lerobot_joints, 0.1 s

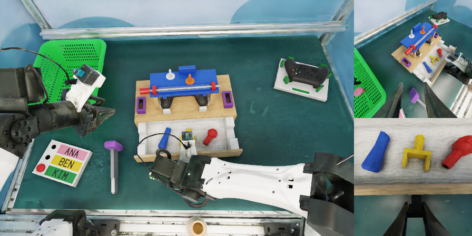R joints 70 105 63 -36 23 64, 185 4 32, 44 3 -90, 6 -100 0, 26. L joints -1 62 59 -47 32 32, 282 214 239, 55 -53 -64, -70 -72 0, 39. Camera 2 6 708, 47 5 -88, 2 -100 -5
{"right_j1.pos": 69.8, "right_j2.pos": 104.8, "right_j3.pos": 62.6, "right_j4.pos": -36.4, "right_j5.pos": 23.5, "right_j6.pos": 64.0, "right_grip.pos": 29, "left_j1.pos": -0.7, "left_j2.pos": 61.7, "left_j3.pos": 59.2, "left_j4.pos": -46.9, "left_j5.pos": 32.0, "left_j6.pos": 31.7, "left_grip.pos": 43}

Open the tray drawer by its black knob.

{"right_j1.pos": 70.3, "right_j2.pos": 103.9, "right_j3.pos": 62.2, "right_j4.pos": -38.0, "right_j5.pos": 21.3, "right_j6.pos": 64.8, "right_grip.pos": 66, "left_j1.pos": -0.7, "left_j2.pos": 61.7, "left_j3.pos": 59.2, "left_j4.pos": -46.9, "left_j5.pos": 32.0, "left_j6.pos": 31.7, "left_grip.pos": 44}
